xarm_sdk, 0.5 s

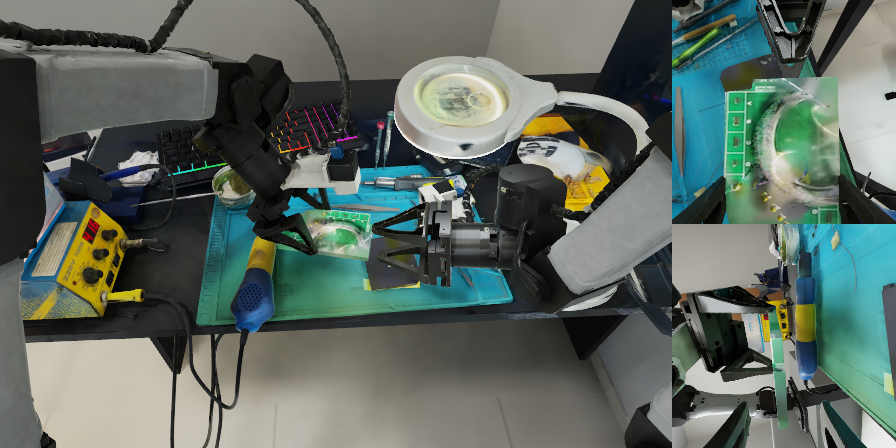R 288 -65 96, 23 95 -19, -9 -17 -98, 51. L 319 25 97, -15 -55 -82, -97 25 1, 76. Camera -84 10 551, 67 -2 -74, -4 -100 0
right.set_servo_cartesian([287.9, -65.1, 96.2, -101.0, 2.4, -14.2])
right.set_gripper_position(465)
left.set_servo_cartesian([319.3, 24.8, 97.4, 179.5, -34.7, -104.1])
left.set_gripper_position(697)

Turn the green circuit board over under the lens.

right.set_servo_cartesian([301.6, -43.6, 104.3, -99.2, 1.2, -14.4])
right.set_gripper_position(476)
left.set_servo_cartesian([317.0, 16.3, 103.8, 178.3, -38.5, -104.0])
left.set_gripper_position(638)
